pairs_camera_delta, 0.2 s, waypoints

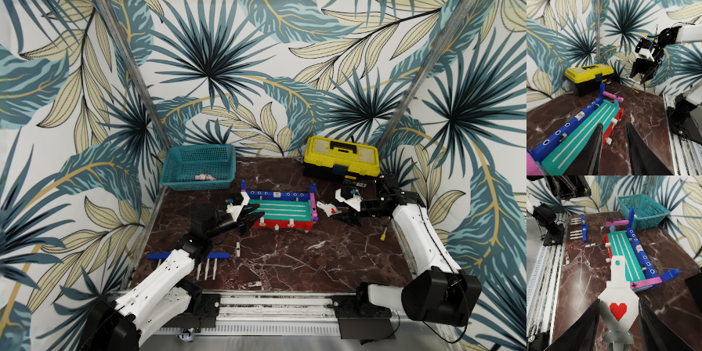R 254 125 752, -79 16 59, 27 -78 57, 51. L -16 117 707, 89 -29 36, 46 63 -62, 32. Camera 893, 2 -63 -78

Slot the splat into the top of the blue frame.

R: position x=-33 y=-6 z=-47 rotation rx=+5.3 ry=-8.2 rz=-1.5 grip=-41 | L: position x=+28 y=-6 z=-15 rotation rx=+6.0 ry=+8.9 rz=+3.7 grip=+1
